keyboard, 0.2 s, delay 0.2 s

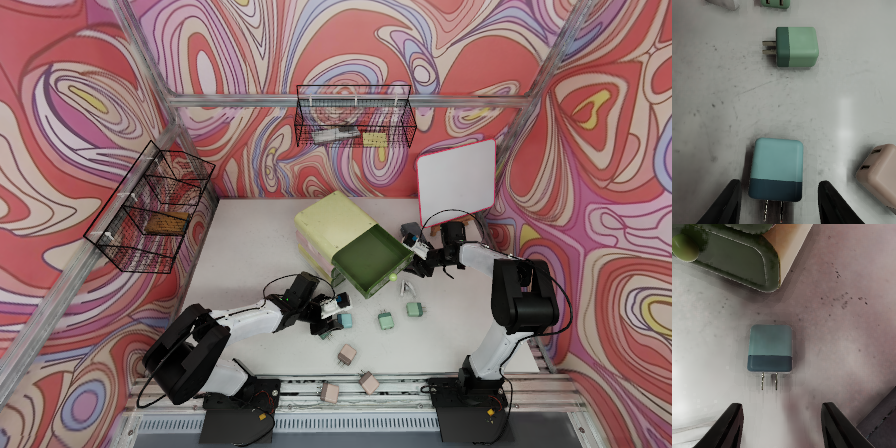R 249 823 513, -63 71 31, 43 -1 90, 49. L 8 834 318, 72 69 9, 14 -2 -99, 50. Camera 883, 0 77 64, 100 0 0

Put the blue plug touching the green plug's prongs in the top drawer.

R> s1 L> w1 x1
